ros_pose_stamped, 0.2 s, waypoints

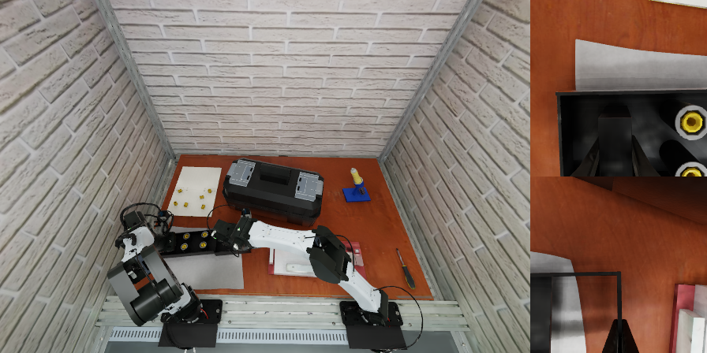R 241 119 60, 42 -6 -90, 7 -99 10, 3. L 222 429 52, 33 -7 -94, 7 -99 10, 23. Camera -118 60 895, 63 0 -78, 1 -100 1
right_pose: {position: {x: 0.2409, y: 0.1190, z: 0.0603}, orientation: {x: 0.975, y: 0.043, z: 0.216, w: 0.041}}
right_gripper: {position: 0.0029}
left_pose: {position: {x: 0.2221, y: 0.4292, z: 0.0523}, orientation: {x: 0.984, y: 0.042, z: 0.166, w: 0.042}}
left_gripper: {position: 0.0230}

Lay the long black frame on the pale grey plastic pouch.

right_pose: {position: {x: 0.2450, y: 0.1216, z: 0.0502}, orientation: {x: 0.968, y: 0.034, z: 0.244, w: 0.049}}
right_gripper: {position: 0.0000}
left_pose: {position: {x: 0.2337, y: 0.4297, z: 0.0460}, orientation: {x: 0.978, y: 0.027, z: 0.200, w: 0.046}}
left_gripper: {position: 0.0000}
